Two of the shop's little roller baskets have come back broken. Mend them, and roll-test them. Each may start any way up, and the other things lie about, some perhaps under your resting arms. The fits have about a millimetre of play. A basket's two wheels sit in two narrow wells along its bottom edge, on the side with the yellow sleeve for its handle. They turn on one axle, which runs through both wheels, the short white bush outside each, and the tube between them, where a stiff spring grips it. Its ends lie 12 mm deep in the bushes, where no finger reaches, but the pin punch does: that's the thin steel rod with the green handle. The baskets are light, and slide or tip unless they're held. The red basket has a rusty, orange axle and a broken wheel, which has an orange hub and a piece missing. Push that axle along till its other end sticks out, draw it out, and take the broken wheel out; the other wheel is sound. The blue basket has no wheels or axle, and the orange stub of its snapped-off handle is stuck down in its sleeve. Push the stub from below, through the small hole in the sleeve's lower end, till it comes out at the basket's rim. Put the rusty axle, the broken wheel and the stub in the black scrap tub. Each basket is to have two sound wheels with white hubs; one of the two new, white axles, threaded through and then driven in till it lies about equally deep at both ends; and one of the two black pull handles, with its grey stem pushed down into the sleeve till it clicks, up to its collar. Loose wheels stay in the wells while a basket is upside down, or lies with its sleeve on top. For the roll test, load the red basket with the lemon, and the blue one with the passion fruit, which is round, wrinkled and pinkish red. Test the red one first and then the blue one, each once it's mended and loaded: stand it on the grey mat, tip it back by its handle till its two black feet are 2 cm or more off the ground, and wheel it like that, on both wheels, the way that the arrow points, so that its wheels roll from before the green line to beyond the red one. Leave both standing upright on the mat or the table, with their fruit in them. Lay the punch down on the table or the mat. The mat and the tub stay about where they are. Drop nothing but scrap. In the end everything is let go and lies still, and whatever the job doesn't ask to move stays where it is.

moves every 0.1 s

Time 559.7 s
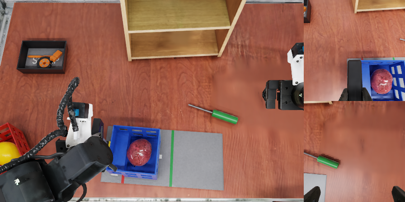C568 R581663323500590543600500501093 L465661295512574567599492490018

L500500500502496507490
L497500500502496506490
L494501501502496504490
L492501501501496503490
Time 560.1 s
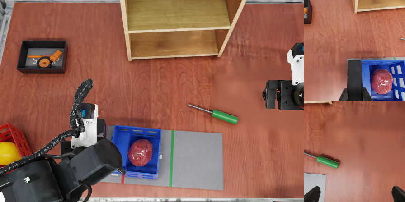C568 R581663323500590543600500501093 L467661295510574567599495491018

L492501501501497503490
L492501501501497503490
L492501501501497503490
L493501501501498503490
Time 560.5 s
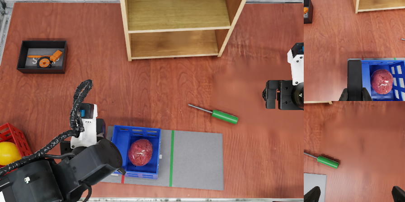C568 R581663323500590543600500501093 L467661295509574567600495492018

L494501501501498503490
L495501501501499503490
L497501500
hold
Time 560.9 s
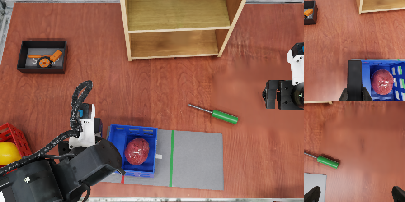C568 R581663323500590543600500501093 L465661295506573568600498494018

hold
hold
hold
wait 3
L501501500500500500528
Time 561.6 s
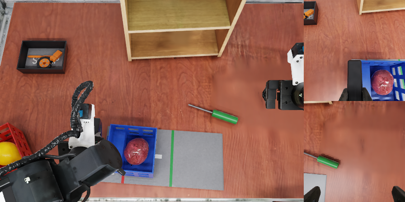C568 R581663323500590543600500501093 L465661295505573568600498494020

L501501500500500500528
L501501500499500500523
L502503498
L502503498
